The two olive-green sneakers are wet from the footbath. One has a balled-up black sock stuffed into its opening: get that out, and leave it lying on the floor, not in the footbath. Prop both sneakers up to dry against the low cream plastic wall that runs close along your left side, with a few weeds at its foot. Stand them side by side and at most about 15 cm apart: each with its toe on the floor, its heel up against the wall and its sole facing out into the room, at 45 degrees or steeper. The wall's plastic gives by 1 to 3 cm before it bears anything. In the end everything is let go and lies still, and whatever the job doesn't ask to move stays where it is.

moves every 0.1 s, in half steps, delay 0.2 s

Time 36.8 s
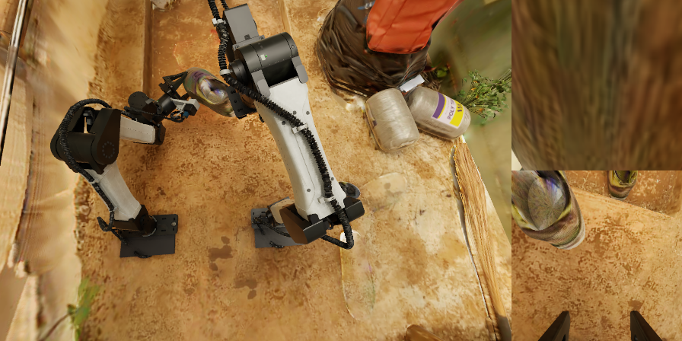C575 R502613325498592540593487534048 L446650373566493575527595485069

R528574464459486468500 L408420565508476461490
R528574464459486468500 L417424559507478466490
R527582480456486469500 L413426558505478462490
R525590496455488471500 L410430559502478460490
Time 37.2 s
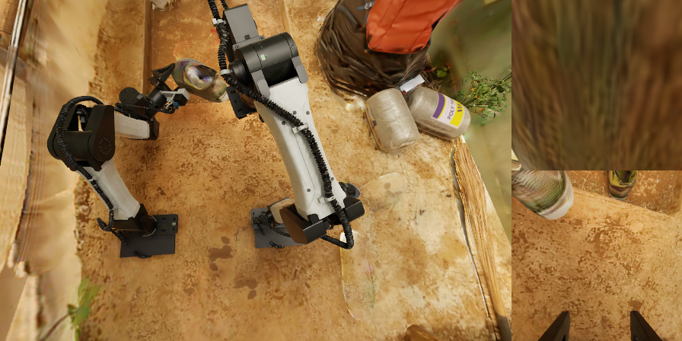C575 R502613325498592540593487534048 L437646378559488580537592485069

R523596506454488472500 L406434561501478457490
R523602526454490475500 L399438561498476454490
R521604539459490478500 L396442561495476452490
R522602542461490480500 L404446557493478454490
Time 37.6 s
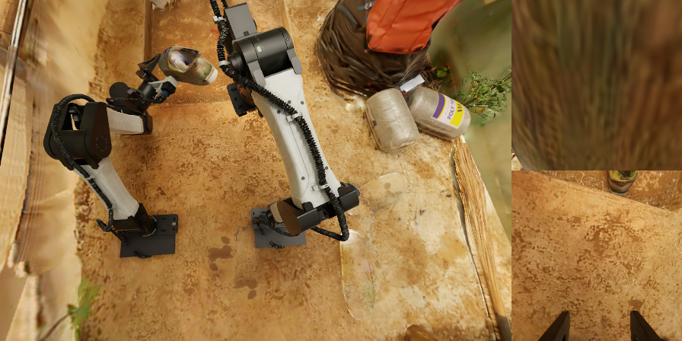C575 R502617329500594534594488533048 L427642384551484584549586487069

R522608545462490481500 L408446555495478452490
R522608545463490484500 L409448553493480451490
R522610545464490485500 L410450552496480451490
R524614546464490485500 L407444552498480450490
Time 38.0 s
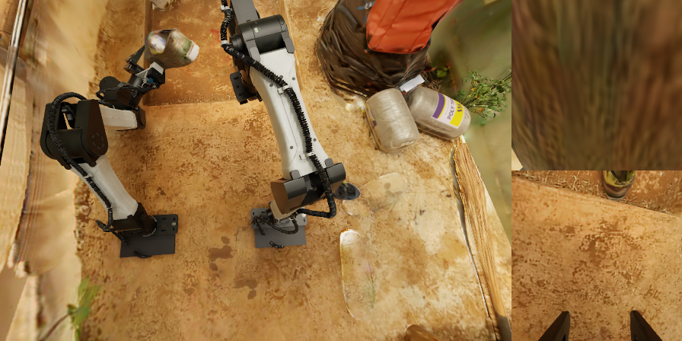C575 R503623341500595532595490530048 L417640390542482589562577486069

R524618546466490486500 L407440549500480451490
R523620543466490486500 L409438546503480451490
R525624542468488487500 L411434543504480452490
R525626542468488490500 L411436540506480450490
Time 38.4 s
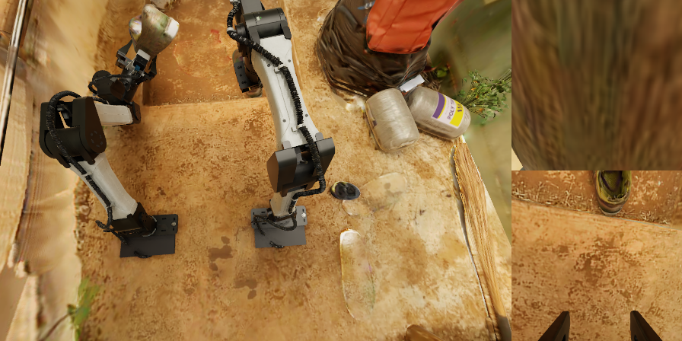C575 R504630353499595532596492526048 L408638395533481592574565487069

R523628541468488490500 L412436538507480451490
R523630541470488491500 L410438537507480451490
R523632541471486492500 L410438537507480451490
R522634538471486492500 L410438534509480452490
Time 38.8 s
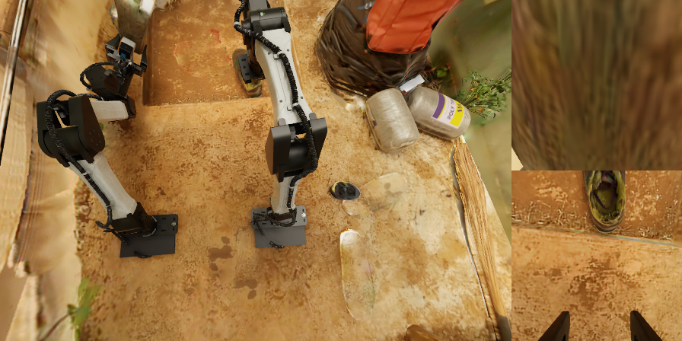C575 R506637366497594534597495523048 L400635400523479595585552490069

R523632541476486493500 L408440533512480452490
R521632544477486494500 L408442533512480452490
R517630541480486493500 L408444530513480453490
R517628546483486496500 L407448528512478455490
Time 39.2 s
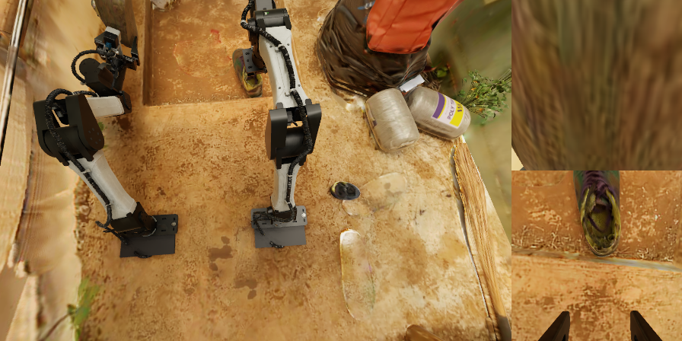C575 R507643378493592538597498522048 L392634404513479597593537495069

R517626549486486495500 L406450527514478456490
R517624549489486495500 L407452525514478456490
R518624554492486494500 L404462525514478459490
R517626556492484494500 L401472523516478460490
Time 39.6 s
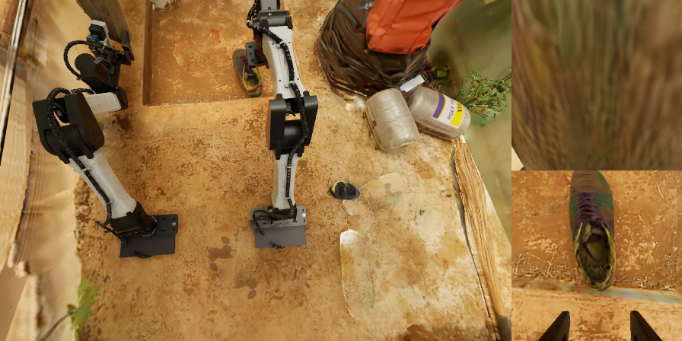C575 R508646392489587547598501522048 L383635408503481598598522502069

R516626550492484494500 L406476522516480463490
R515628542490484493500 L411492518519484467490
R516630533489486492500 L420502517519490469490
R512628521485486490500 L432492513523494474490
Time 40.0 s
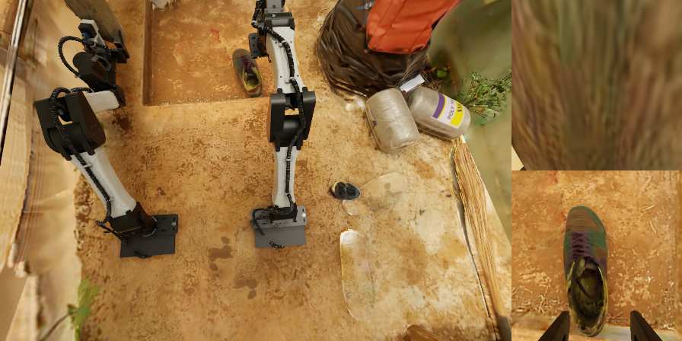C575 R509647404484580558597503523048 L374641411493485599599508508069

R511624495475490487500 L444498510523496477490
R508622471467492484500 L455496508525500481490
R507622459465494483500 L464482506528500485490
R509630455461494482500 L469482503525500486490
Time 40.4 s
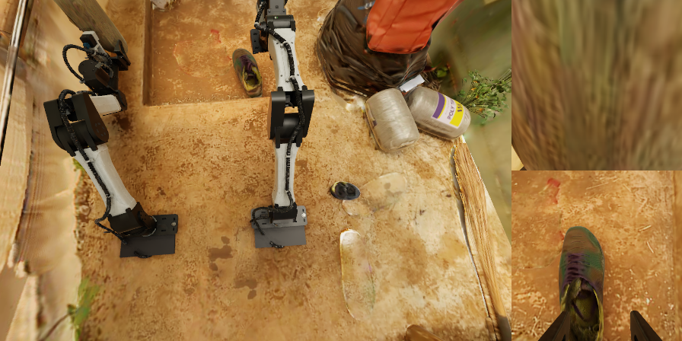C575 R510646411483575564597503523048 L368656413490491599599498510069

R512632455461494482500 L473482500523502484490
R515630457461494482500 L473484503521502483490
R515630457461494482500 L475470504522502486490
R515630457461494482500 L474480502518500485490
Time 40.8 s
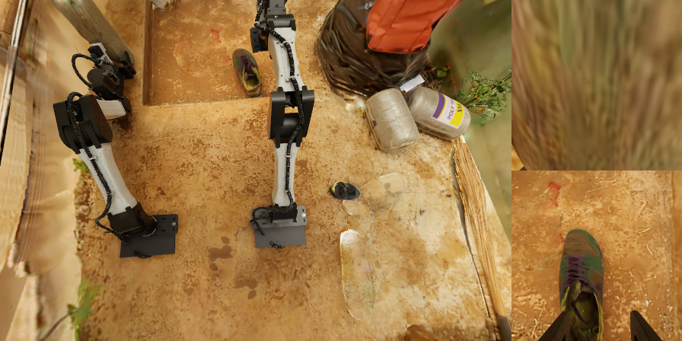C575 R510646411483575564597503523048 L367668413489498599599490510069

R514630456461494482500 L474490502513500482490
R514630456461494482500 L476516500505500479490
R513628458463494484500 L477520501504500481490
R513626458464494485500 L480540498498500479490
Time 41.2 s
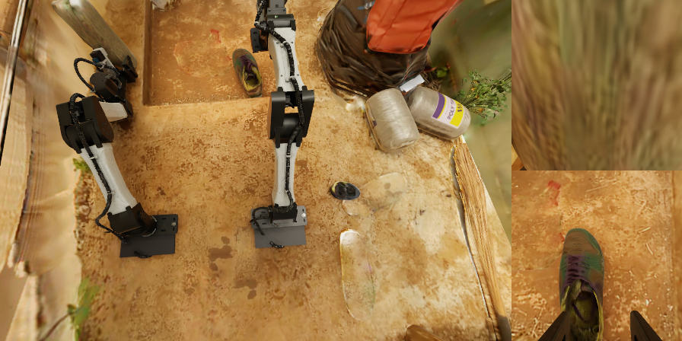C575 R510647410483576563597503523048 L367671412489499599598485511069

R514626459464494485500 L481558496493500478490
R513624460464494485500 L481570496490502476490
R512616462467494484500 L482572495488502479490
R512614462467494484500 L484560499490500483490
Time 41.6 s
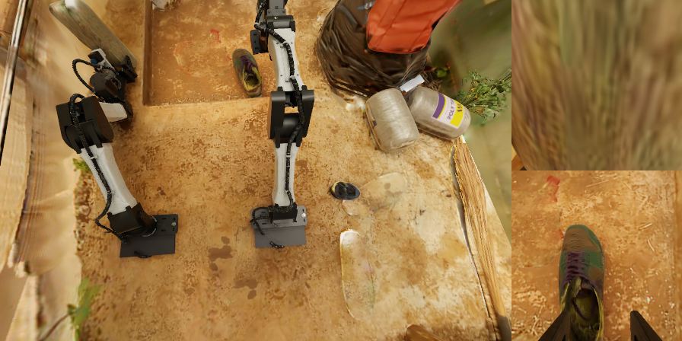C575 R510648410483577562597503523048 L366671412489498599597480511069

R512614462467494484500 L486550500491500489490
R512614462467494484500 L487544501492500490490
R512614462467494484500 L489540502494498491490
R512614462467494484500 L488534504496498492490
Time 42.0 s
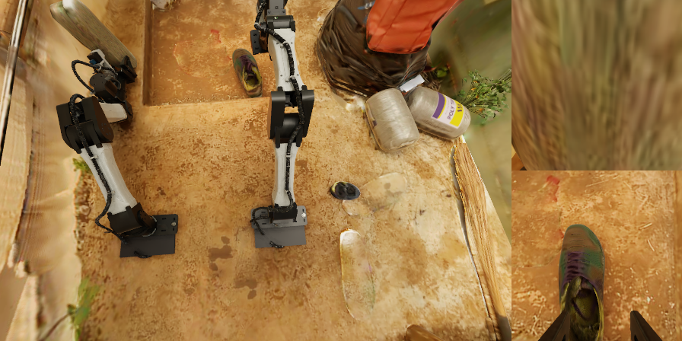C575 R510648410483577562597503523048 L366671412489498599597479510069

R511606464468494487500 L488528504495498494490
R507584469475496490500 L488522504496498495490
R504544481485496494500 L488520504498498496490
R502510490495498497500 L488520504498498496525
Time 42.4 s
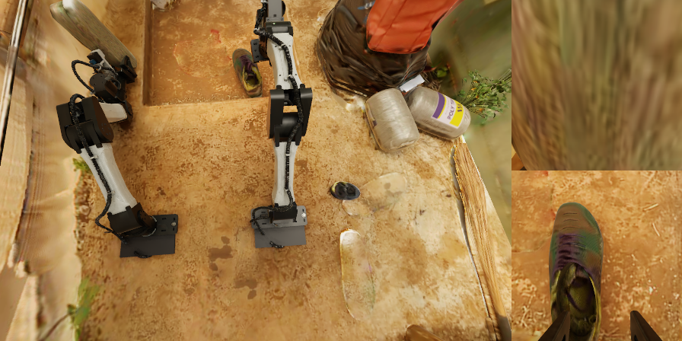C575 R511661406486584552597501524048 L366671412489498599597479510069

R501496496 L485520504498496496525
R500496497 L485520504498496496520
R500496497 L485520504497496493500
R500496497 L483520503497496493500
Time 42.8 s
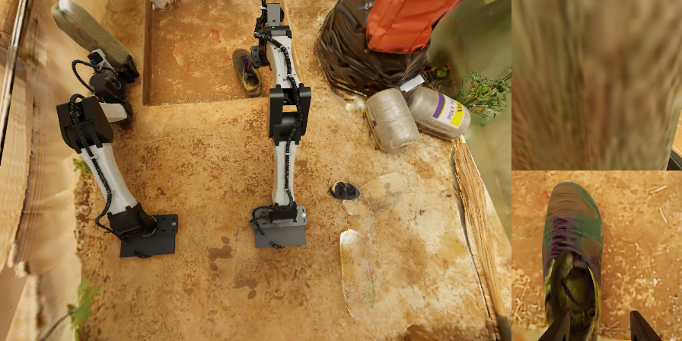C575 R511663405487586550597501525048 L366671412489498599597480510092

R500496497 L482520502497496493500
R500496497 L483520503499496492500
R500496497 L483518503499496492500
R500496497 L483518503499496492500
R500496497 L483520503499496492500
R500496497 L483520503499496492500
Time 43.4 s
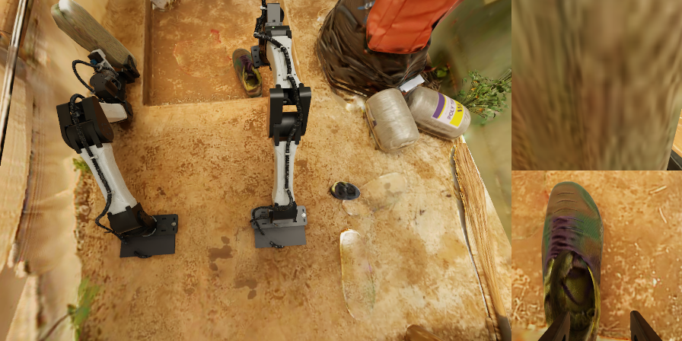C575 R511663405487586550597500525048 L366672412489498599597480510092

R500496497 L483518503499496492500
R498496499 L483518503499496492500
R498496499 L483520503499496492500
R498496499 L483520503499496492500
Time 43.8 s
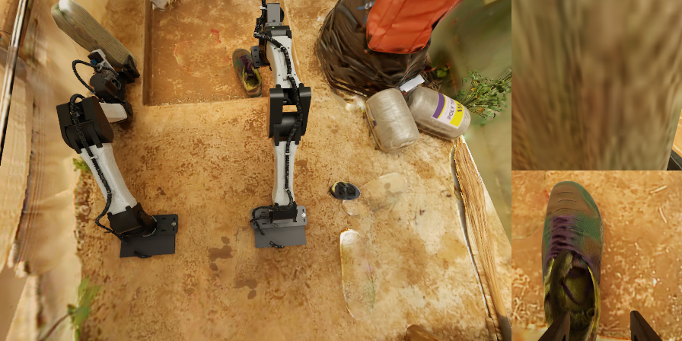C575 R511663405487586550597500525048 L366672412489498599597480510092

R498496499 L483518503499496492500
R498496499 L483518503499496492500
R498496499 L483520503499496492500
R498496499 L483518503499496492500
R497506500502500501500 L482502485502496494500
R496516502506502502500 L480484466506498495500
R495544504503504502500 L487472449508500496500
R494554508506506502500 L488450440512502496500
R491530520513506502500 L485444448513502495500
R488540524513506502500 L487436442513500495500
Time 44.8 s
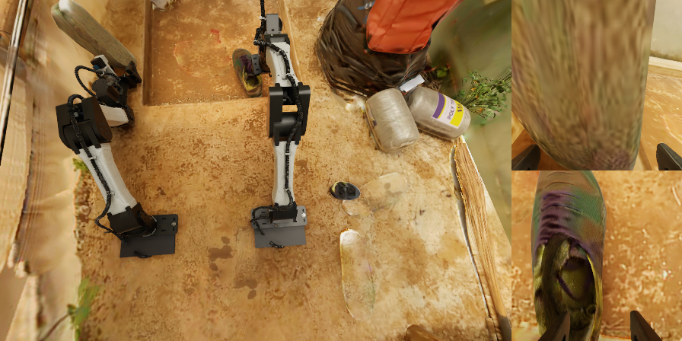C575 R512673402488588545597501525048 L368674405491500600598481509092

R487552522510504502500 L490426437516500494500
R488546521509504504500 L491424447516500494500
R492558519505504503500 L489414453521498495500
R494568515 L491406454522498496500
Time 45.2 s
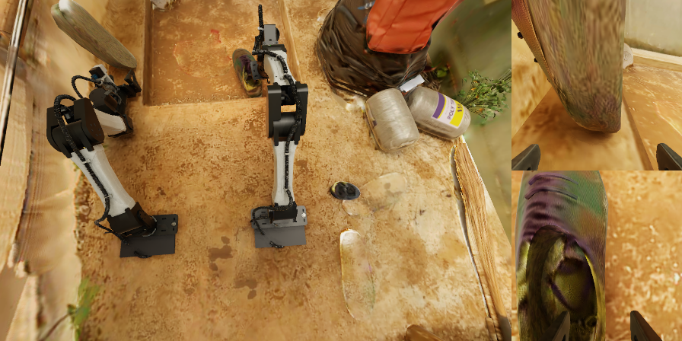C575 R511680403488587548597500525048 L369674394491504600598480509092

R494560515 L490432473516496494500
R494552513 L486458500512494494500
R498526506502500501500 L481466513512494494500
R503506502499498502500 L481466513510494492500
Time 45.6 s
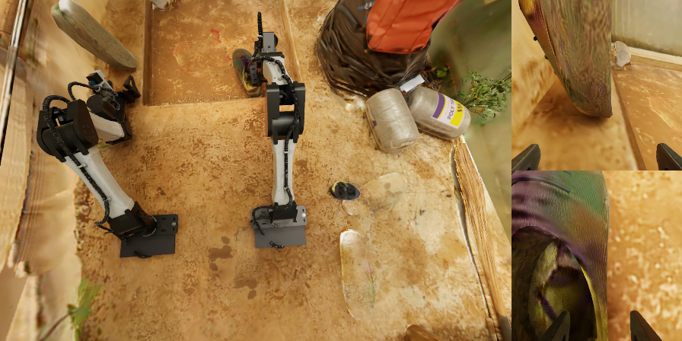C575 R510685406488586550597500524048 L371672389491504600598480510092

R503506500499498502460 L478466511510492492500
R501508498499498502460 L478466511510492492500
R501508498497498500473 L478466511510492492500
R500508497496500502490 L478466511510494492500
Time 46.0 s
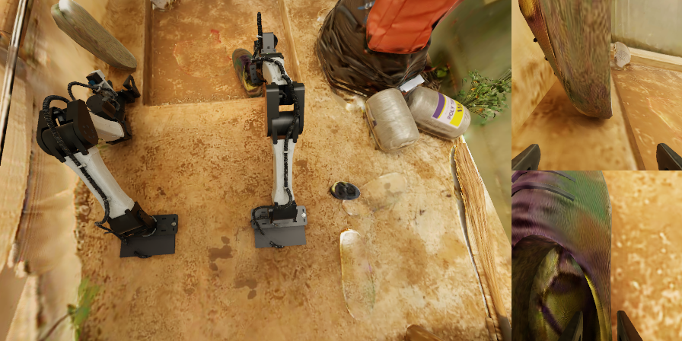C575 R510685406488585551597499525011 L371672389491504600598480510092

R500508497496500502490 L478466511510494492500
R501508496496500502490 L479466512510494492500
R497488508504500505490 L478466511510494492500
R493474517507500507490 L478466511510494492500
R491462523511500508490 L478466511510492492500
R489452529515500510490 L478466511510492492500
R489450529515500510490 L478466511510492492500
R490458528513498509490 L478466511510494492500
R491464523511500508490 L479466512510494492500
R492468521510500507490 L478466511510494492500
R493474520508500506490 L478466511510494492500
R496480517508500506490 L478466511510494492500
R497484515507500505490 L478466511510494492500
R498486513505500503490 L478466511510492492500
R498486513507500505490 L478466511510492492500
R498486513507500505490 L478466511510492492500
R498486513507500505490 L478466511510494492500
R498486513507500505490 L479466512510494492500
R495486514507500505490 L478466511510494492500
R498486513507500505490 L478466511510494492500
R498486513505500503490 L478466511510494492500
R498486513505500503490 L478466511510494492500
R498486513507500505490 L478466511510492492500
R498486513507500505490 L478466511510492492500
R496486512505500503490 L482468512511494495500
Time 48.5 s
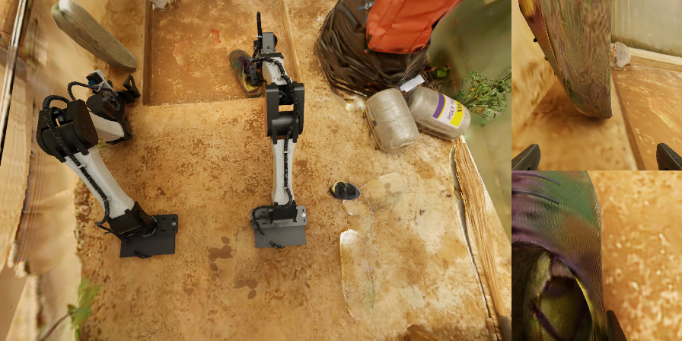C575 R510685406488585551597499525011 L371672389491504600597479510092

R496486512505500503490 L482468512510494497500
R498486513505500503490 L482468512510494497500
R496486512505500503490 L482468512510494497500
R496486512507500505490 L482468512510494497500
R489474522504500508490 L506450509513502509500
R484460530502500511490 L531432505516508519500
R478444538502500514490 L555424495517514531500
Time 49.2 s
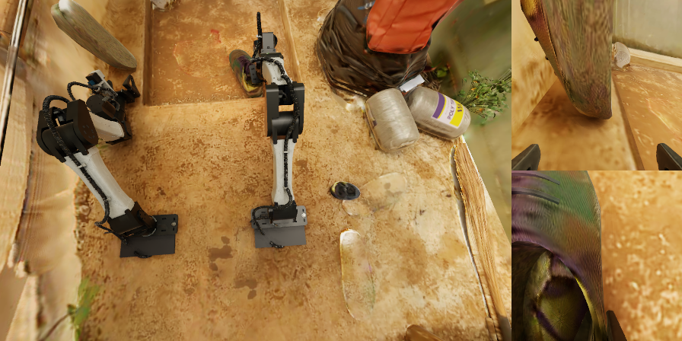C575 R510685406488585551597499525011 L370672389491503600597479510092

R476430542506500516490 L576414485519518543500
R477432533508500516490 L568422484517516539500
R478412531515500518490 L564434482515516538500
R479398529518500515490 L559446478514514536500
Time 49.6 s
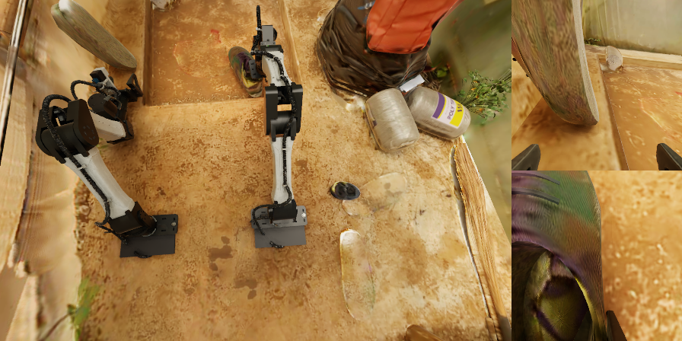C575 R509681410487586549597501525011 L379665388496499600600492504092

R479386534521500515490 L559454475512514538500
R475374519521500515490 L574452471513518544500
R474374499518500513490 L583448465514520549500
R479380468515500510490 L585450462516520550500
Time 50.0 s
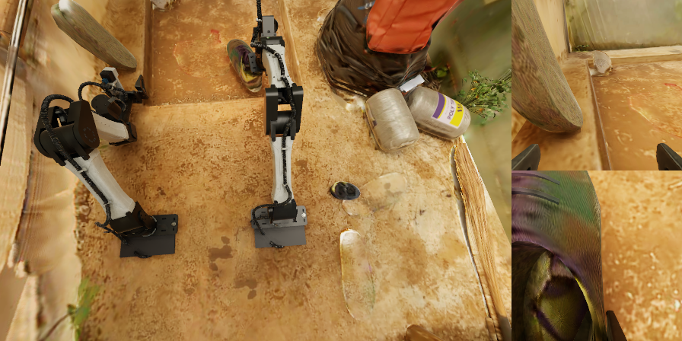C575 R508673412485584551597502525011 L386663385502499600600508498092

R481362447516502509490 L581450461517520549500
R479354468523502509490 L554458475515514535500
R478352504532502510490 L530464485514510522500
R482364515533502509490 L524466487512508518500
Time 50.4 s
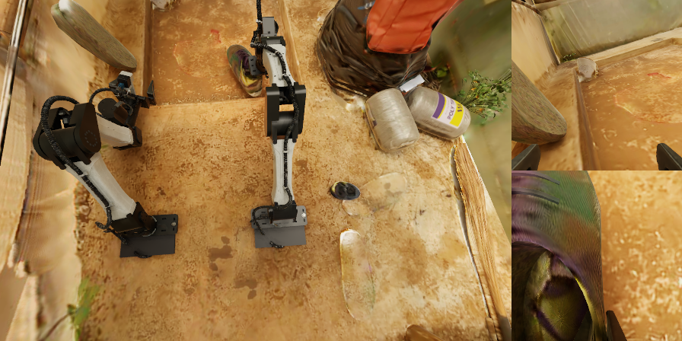C575 R508672401485589544597504525011 L398660380511498599595529490092

R487384484521494508490 L538468478511510522500
R489388456513484506490 L553468469511514530500
R488380438508476506490 L564466464513516534500
R478368431510468507490 L567464464516516536500
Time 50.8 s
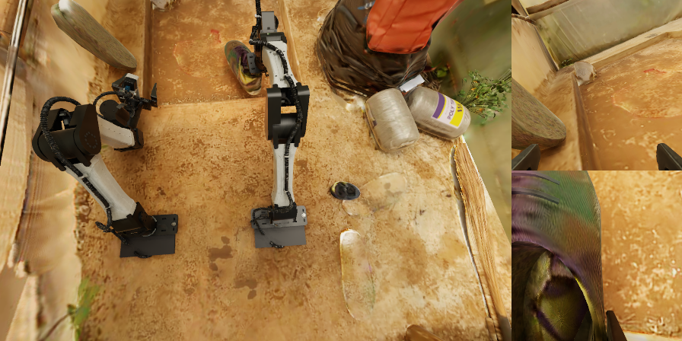C575 R507667398485588544596503526011 L401660377514499599592538488092

R468368424511464508490 L565468463516516536500
R464378423511462508490 L560468464516516536500
R465386421511460505490 L561468462516516536500
R463392420511460505490 L564466462518516537500
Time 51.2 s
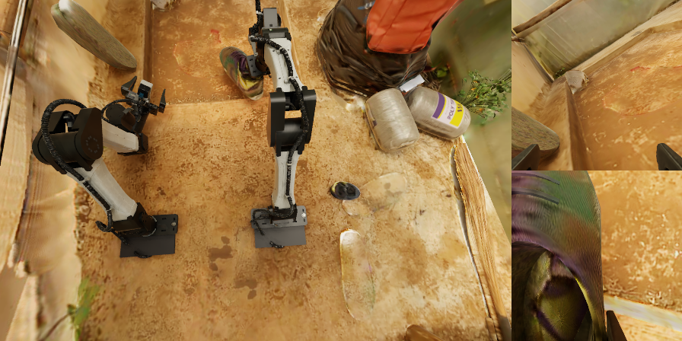C575 R506657386480590539592503539011 L411659372521499598583552482092

R462398425513462506490 L561468462517516534500
R459398420515460506490 L561470462517518534500
R457398416517460504490 L561472462519518535500
R458402421517464504490 L557472464517516534500
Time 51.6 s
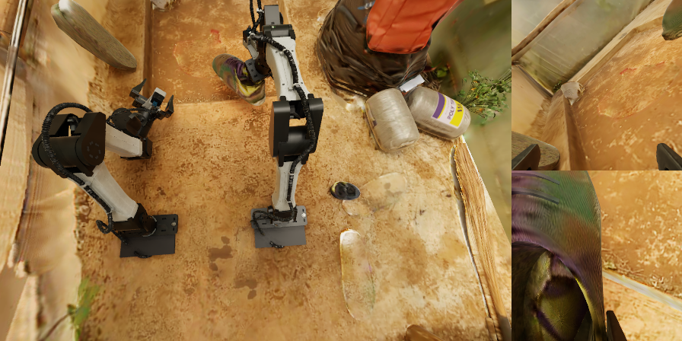C575 R504650375477591534584502554011 L419658367528500596572566479092

R462418415513466499490 L560472464519516533500
R470438408508468496490 L558472463520516534500
R480454407503472492490 L554476465520514531500
R487462410501474488490 L559474461522514535500
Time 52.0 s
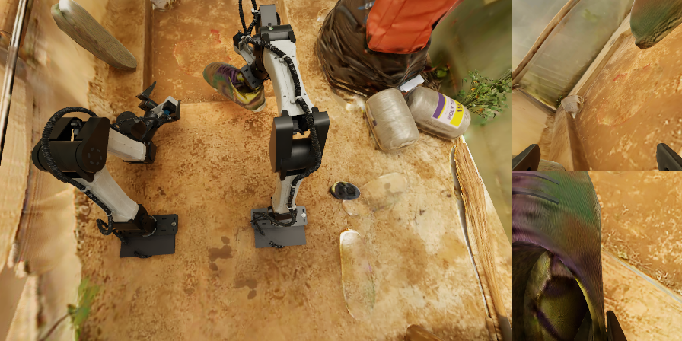C575 R500644364475592531574498567011 L428656363535500594558578478092

R494462418502478487490 L566470458525514537500
R497458452509488494490 L570466456527514541500
R499454484512498504490 L566466461530512541500
R498454503514502508490 L540472474524506529500
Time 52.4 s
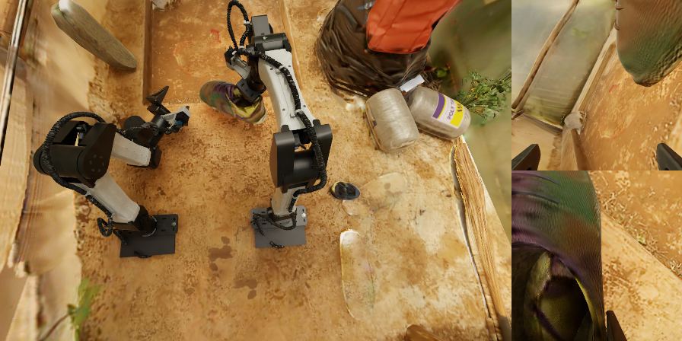C575 R499644352480595524566495575011 L440655357545500589541589479092

R495456504514504508490 L532478479522504525500
R492456504514502508490 L527478480518502523500
R492456504514502508490 L531476477519504521500
R495456504513502509490 L525478481516504516500
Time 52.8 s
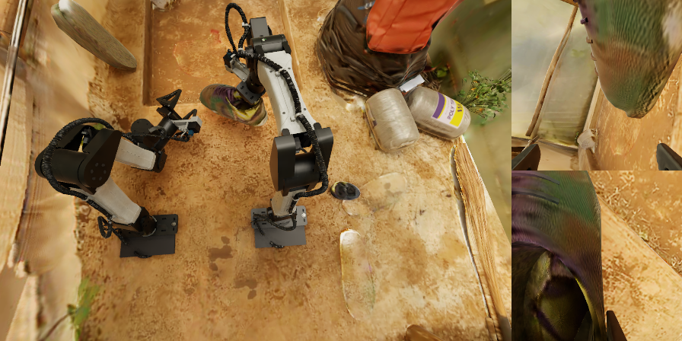C575 R499644352480595524566495575011 L447653353550500587527595485092

R492456504513502509490 L518486485512502514500
R492456504513502509490 L512488489509500511500
R490456503513502509490 L514488488509500509500
R492456504513502509490 L514488488507500507500
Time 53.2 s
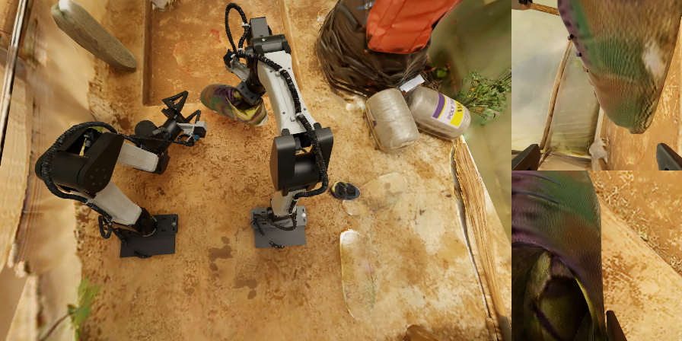C575 R499644352480595524566494575011 L452651351554498584517598491092

R492456504513502509490 L511492488505500506500
R492456504513502509490 L507494490504500505500
R492456504513502509490 L501496498500500500500
R492456504513502509490 L499500502498502496500
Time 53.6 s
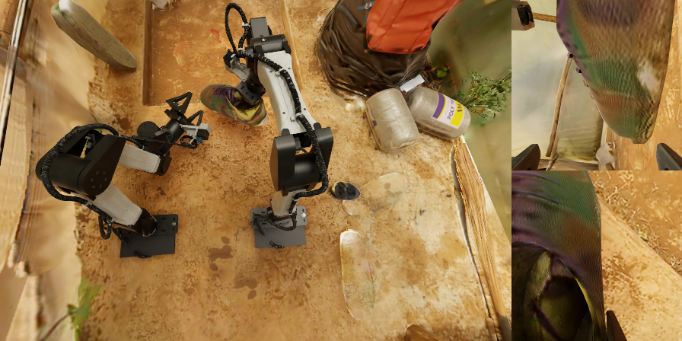C575 R499644352480595524566494575011 L455650349556497583513599494092

R490458503513502509490
R490460503511500508490
R491470506510500507490
R491482506507500507490
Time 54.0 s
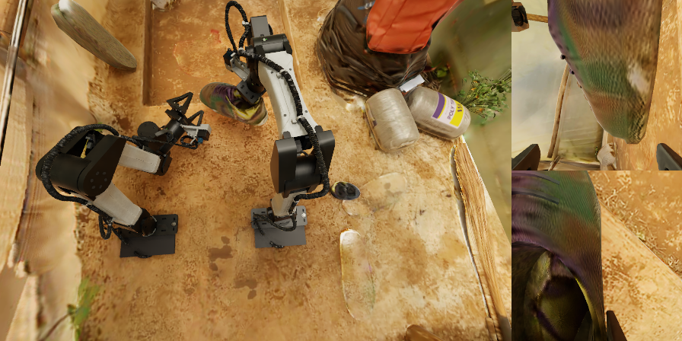C575 R500641351480594527566493574011 L455650349556497583513599495092

R491484506505500506490
R491484506505500506490
R490484508505500506490
R493484507505500506490
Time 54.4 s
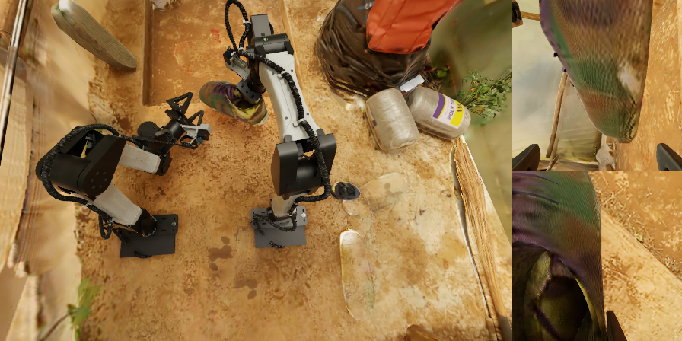C575 R500641351480594528566492574011 L455650349556497583515599494092

R493484507505500506490
R491484506505500506490
R490484508505500506490
R490484508505500506490
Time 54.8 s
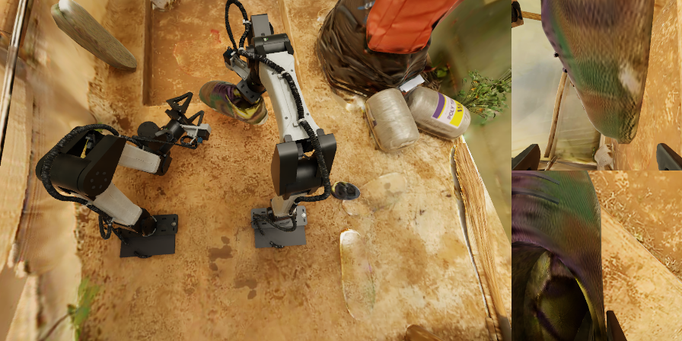C575 R500641351480594528566492574011 L455650349556497583515599493092

R491484506505500506490
R491484506505500506490
R493484507505500506490
R493484507505500506490
R491484506505500506490
R490484508505500506490 L506512512494498498500
R490484508505500506490 L511524522486496495500
R493484507505500506490 L522532535482494495500
R493484507505500506490 L529540542479492495500
